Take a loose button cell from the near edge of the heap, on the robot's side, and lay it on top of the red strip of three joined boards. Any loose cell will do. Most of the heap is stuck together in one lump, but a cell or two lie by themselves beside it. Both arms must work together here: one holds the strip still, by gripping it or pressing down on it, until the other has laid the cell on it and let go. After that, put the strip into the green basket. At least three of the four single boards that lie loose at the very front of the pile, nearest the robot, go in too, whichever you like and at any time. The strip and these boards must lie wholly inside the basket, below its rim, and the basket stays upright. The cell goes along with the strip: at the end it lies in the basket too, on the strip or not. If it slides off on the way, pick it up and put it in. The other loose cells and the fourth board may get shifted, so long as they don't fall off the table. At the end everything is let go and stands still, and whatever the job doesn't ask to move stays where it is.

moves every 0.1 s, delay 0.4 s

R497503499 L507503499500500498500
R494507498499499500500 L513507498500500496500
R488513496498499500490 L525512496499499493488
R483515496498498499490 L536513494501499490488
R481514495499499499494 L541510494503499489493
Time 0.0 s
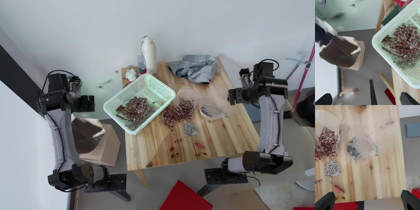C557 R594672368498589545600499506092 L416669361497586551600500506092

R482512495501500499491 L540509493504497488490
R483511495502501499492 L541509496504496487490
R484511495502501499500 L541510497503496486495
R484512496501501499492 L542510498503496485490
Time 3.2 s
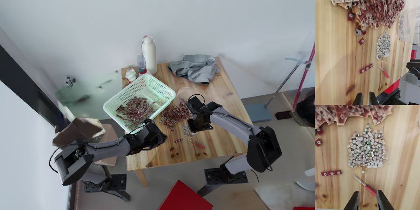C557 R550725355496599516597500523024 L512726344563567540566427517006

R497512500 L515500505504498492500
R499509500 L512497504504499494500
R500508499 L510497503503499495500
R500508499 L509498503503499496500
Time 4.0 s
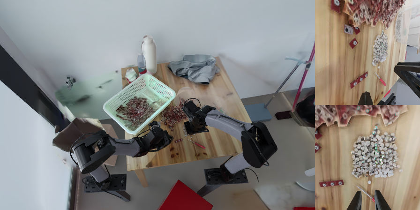C557 R547732355495599516597501523020 L520733346568559542558421517000

R502506498 L506496502503499497500
R502505498 L506494502503499496500
R502505497 L505494502503499497500
R503505497 L505496501502499497500
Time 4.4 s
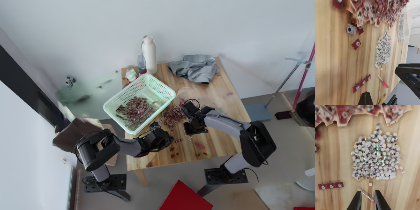C557 R546734355495599516597501523020 L521736347568559542558421518000

R503505497 L504497501502500498500
R503504497 L504497501
R503504497 L504497501
R503504497 L504497501
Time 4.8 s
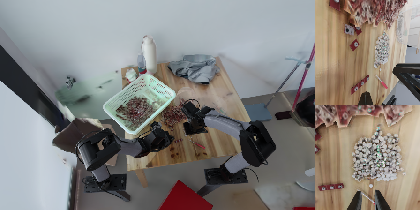C557 R546734355495598517597501523020 L522736347569558543557420517000

R503504497 L504497501
R503504497 L503497501
R503504497 L503497500
R502503498 L502498500
R502502499
hold
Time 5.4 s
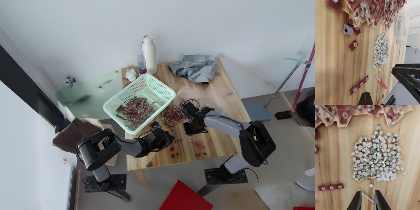C557 R546734355495598517597501522020 L522736347569558543557419517000

hold
hold
R501504498500500500500 L506500501
R502507496501500501500 L510500501
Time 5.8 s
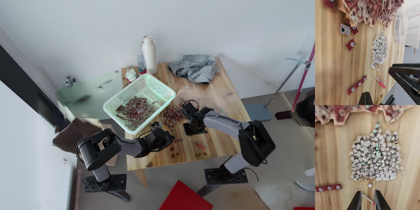C557 R546735355497599516598500522020 L523735347570557544556419516000

R502507497 L512498501
R500506499502500502500 L512495503
R497503503504500503500 L511495504
R496504503504500503500 L509498504
R496503503504500503500 L509499504
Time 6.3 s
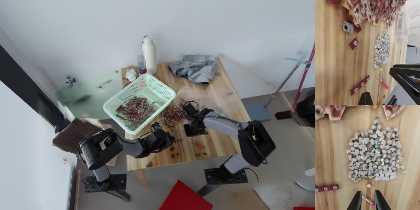C557 R547737353498599515598499522020 L523737347569558543557420516000

R496503504504500504500 L510497504
R497501504504500503500 L510494505500499497500
R497498504503500503500 L510492505500499497500
R496496505503500503500 L509490504500499497500
